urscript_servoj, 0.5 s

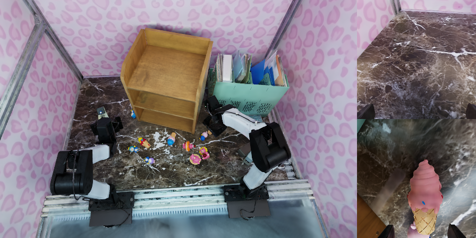R joints 22 98 61 -42 3 73, 314 -188 54, 19 3 -98, -77 -62 -16, 53. L joints -2 88 25 35 -21 -5, 381 350 92, 83 33 -44, 32 -94 -8, 92. Camera -110 2 972, 47 -2 -88, -6 -100 -1
servoj([0.3845, 1.7134, 1.0631, -0.7284, 0.0448, 1.2757]) # right
rq_move(108) # right
servoj([-0.0422, 1.5310, 0.4350, 0.6179, -0.3637, -0.0882]) # left
rq_move(0) # left

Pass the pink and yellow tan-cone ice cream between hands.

servoj([0.3753, 1.7669, 0.9974, -0.6033, 0.0480, 1.2655]) # right
rq_move(111) # right
